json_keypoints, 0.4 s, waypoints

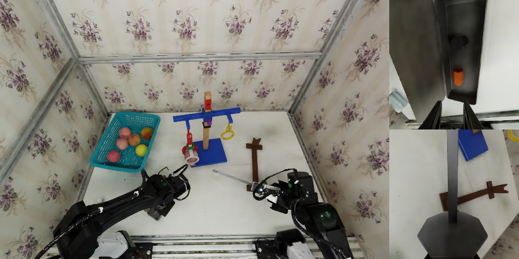R 178 -253 172, 59 24 -77, 79 -36 50, 20. L 166 188 84, 20 27 -94, -54 -77 -34, 27. Camera -113 27 923, 63 0 -78, -2 -100 -1
{"right": {"points": [107.1, -281.4, 264.5, 162.4, -245.4, 162.3, 193.9, -259.7, 182.1]}, "left": {"points": [142.0, 154.9, 196.4, 153.7, 169.5, 75.6, 178.8, 205.7, 91.5]}}

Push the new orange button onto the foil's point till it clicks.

{"right": {"points": [107.2, -281.4, 264.5, 166.9, -247.3, 165.1, 189.5, -257.6, 179.3]}, "left": {"points": [147.7, 153.9, 165.9, 163.0, 163.6, 45.1, 187.3, 199.8, 59.8]}}
